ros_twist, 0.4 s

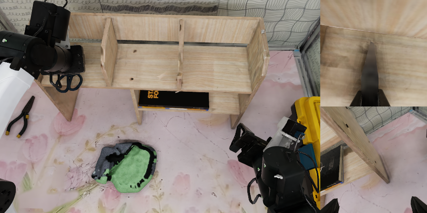R 298 -266 201, 88 -4 -46, -26 -88 -41, 91. L 474 219 269, 55 7 -83, 11 -99 -2, 18. Camera 57 -38 819, 46 3 -89, 2 -100 -2

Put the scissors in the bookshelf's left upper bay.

right_twist: {linear: {x: 0.000, y: 0.000, z: 0.000}, angular: {x: 0.00, y: 0.00, z: 0.00}}
right_gripper: {position: 0.091}
left_twist: {linear: {x: 0.002, y: 0.000, z: -0.003}, angular: {x: 0.00, y: 0.00, z: 0.00}}
left_gripper: {position: 0.000}
